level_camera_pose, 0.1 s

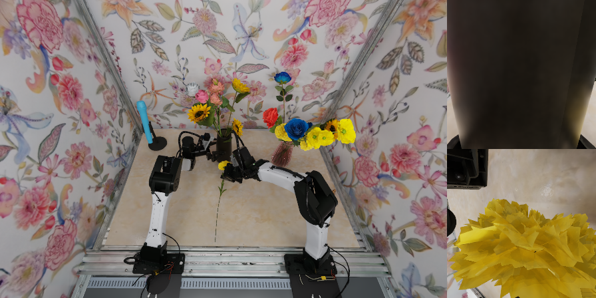R 6 796 477, -65 73 22, 74 67 -6, 3. L -5 769 647, 97 1 26, 26 -1 -97, 86. Camera 881, 1 77 63, 100 -1 0
R502699369435573522574567494003 L499692412597501526526499403086

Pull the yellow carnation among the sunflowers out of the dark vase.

R497703371428568516568573494000 L499692412597501526526498403081
